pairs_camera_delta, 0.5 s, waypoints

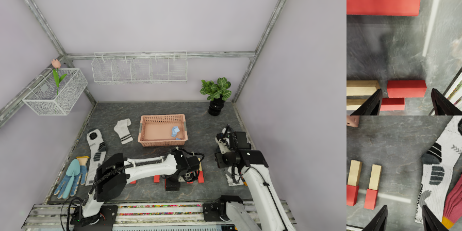R 236 216 673, -8 30 95, 98 -17 13, 50. L -14 342 701, -16 65 74, 4 75 -66, 71. Camera 790, 0 -64 -77

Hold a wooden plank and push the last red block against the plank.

R: position x=-8 y=-3 z=+5 rotation rx=-0.8 ry=+0.2 rz=+0.9 grip=-1 | L: position x=-22 y=-26 z=-51 rotation rx=+6.6 ry=+3.2 rz=-4.2 grip=-61
